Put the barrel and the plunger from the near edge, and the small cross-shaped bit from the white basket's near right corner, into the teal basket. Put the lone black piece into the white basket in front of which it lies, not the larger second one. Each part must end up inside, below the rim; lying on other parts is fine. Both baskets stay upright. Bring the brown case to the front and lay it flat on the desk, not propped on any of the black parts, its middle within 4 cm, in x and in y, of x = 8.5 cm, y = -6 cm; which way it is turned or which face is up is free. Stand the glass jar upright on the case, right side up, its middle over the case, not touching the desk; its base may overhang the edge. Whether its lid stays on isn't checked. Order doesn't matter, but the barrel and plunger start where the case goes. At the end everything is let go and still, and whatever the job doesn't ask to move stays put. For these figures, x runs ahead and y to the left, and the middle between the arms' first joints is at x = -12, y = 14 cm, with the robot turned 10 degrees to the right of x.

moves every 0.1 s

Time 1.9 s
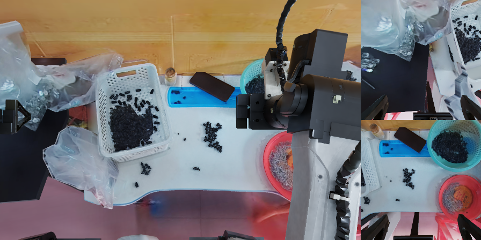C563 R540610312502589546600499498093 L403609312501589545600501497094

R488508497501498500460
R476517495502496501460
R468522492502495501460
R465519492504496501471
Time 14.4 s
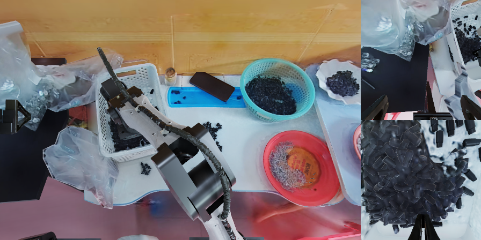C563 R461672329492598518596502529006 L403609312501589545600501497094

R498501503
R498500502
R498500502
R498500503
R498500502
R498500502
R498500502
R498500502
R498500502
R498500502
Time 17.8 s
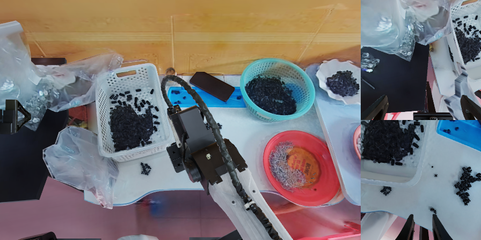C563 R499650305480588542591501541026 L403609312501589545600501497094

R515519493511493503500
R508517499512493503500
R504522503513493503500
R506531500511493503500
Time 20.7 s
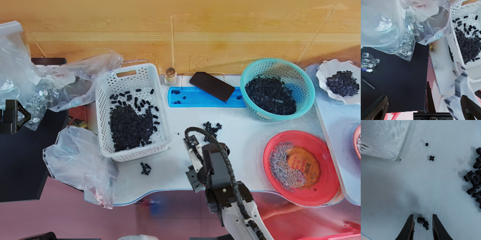C563 R507676302473580553588498548026 L403609312501589545600501497094

R498500499
R498499500
R498498501
R499498502
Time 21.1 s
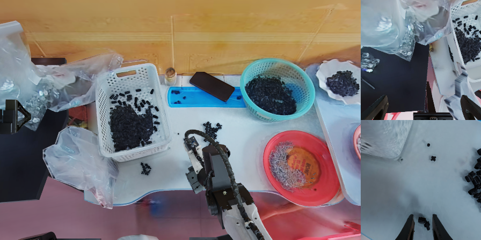C563 R507676302472579554587498549026 L403609312501589545600501497094

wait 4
R501502498498501499500
R503505497497502499500
R505507496496502499500
R505507496496502499500
R504509495495502499500
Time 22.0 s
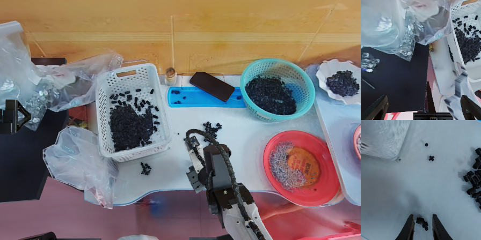C563 R507676302472579554588498548026 L403609312501589545600501497094

R502510494494501499500
R502511493494501499500
R502511493494501499500
R502511493494501499500
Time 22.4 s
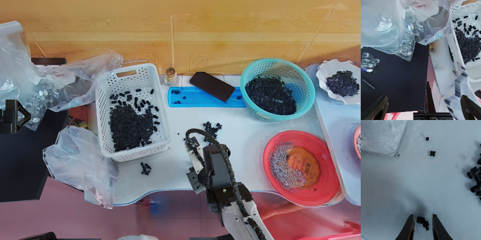C563 R508678302473581551588499548026 L403609312501589545600501497094

R502512492493501498500
R502512492493501498500
R502511492494501499500
R502511492494501498500
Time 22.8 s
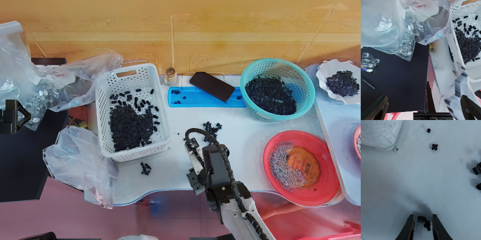C563 R508680301473583549588500548026 L403609312501589545600501497094

R502512491493501498500
R502514490492501498500
R500500500500500500500
R500500500
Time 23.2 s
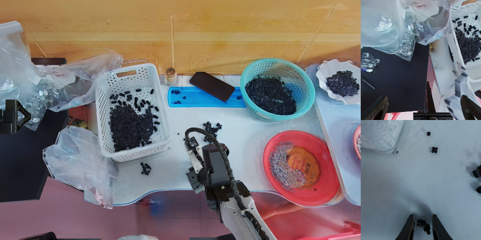C563 R507680302473582550588500548026 L403609312501589545600501497094

hold
R500501498
R500501498499500500474
R500501498499500500474
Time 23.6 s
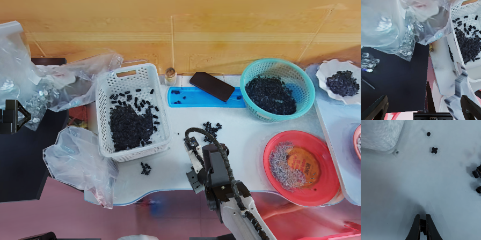C563 R507680302473582550588500548008 L403609312501589545600501497094

R500501498499500500491
R500501498499500500495
R500501498499500500495
R500501498499500500495
R500501498
R500501498
R500501498
R500501498
R500501498
hold
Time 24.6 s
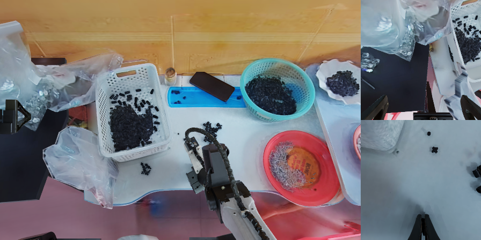C563 R507680301473583549588500548006 L403609312501589545600501497094

hold
hold
R509485507498505500495
R518470513497511501495
R531457526497514501495
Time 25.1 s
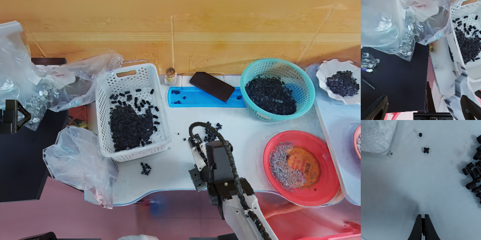C563 R511676304475583549590501543006 L403609312501589545600501497094

R538451534497515502495
R544458535495513501495
R544466532492511501495
R538474527492507501495
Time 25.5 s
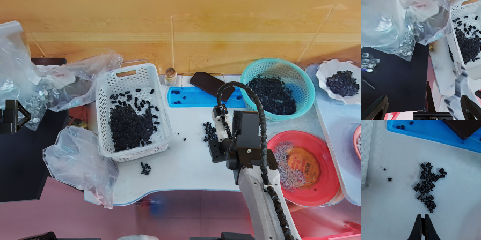C563 R525661318484584552597503526006 L403609312501589545600501497094

R532478524494505500495
R528480521495504500495
R519487514496502500495
R521486517496503500495
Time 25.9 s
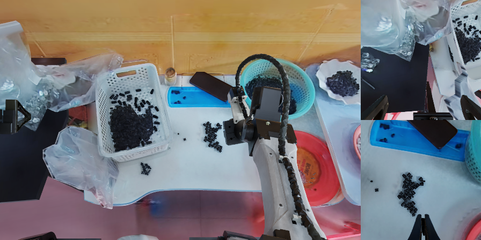C563 R534655325487586549598504519006 L403609312501589545600501497094

R524486520496504500495
R531483526497506500495
R524487520498505500495
R524490519497505500495
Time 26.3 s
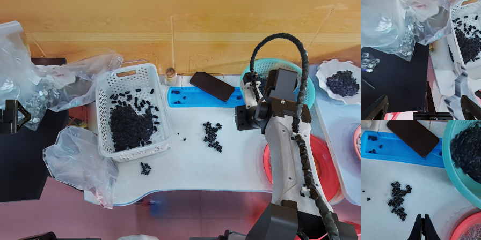C563 R542651332490587547599505513006 L403609312501589545600501497094

R526492521496505500495
R533491528496507499495
R527494521497506499495
R527498520496506498495
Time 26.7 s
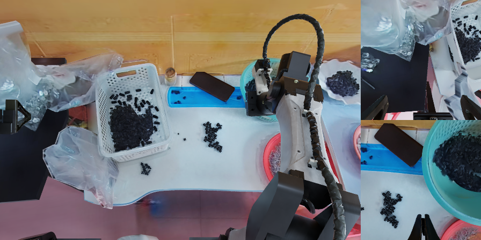C563 R550648339492589546600505508006 L403609312501589545600501497094

R530501521495507498495
R538502528495509498495
R531504520496508498495
R529510517495509498495
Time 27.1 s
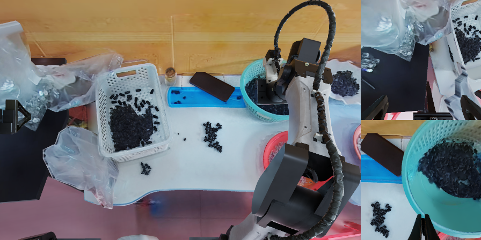C563 R559649347495590543600504502006 L403609312501589545600501497094

R529514518495509498495
R536516526495511498495
R530515519495509498495
R528520516495510498495
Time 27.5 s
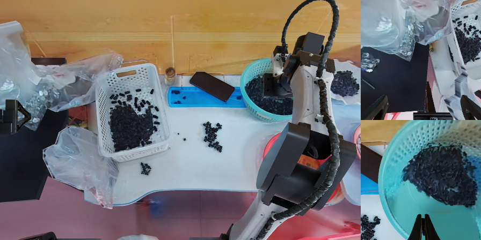C563 R566653354499592540600504494006 L403609312501589545600501497094

R527523515495510498495
R529527519495510498495
R526524515496509498495
R521525510496509498495
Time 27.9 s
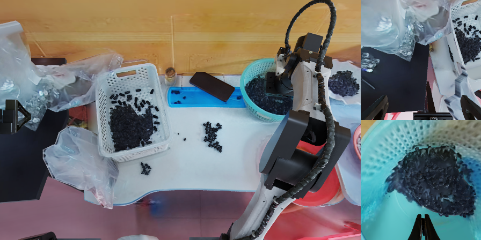C563 R572661359502593536599503487006 L403609312501589545600501497094

R516521507497508497495
R516519509498508497495
R515518510499507497495
R514516510499506497495
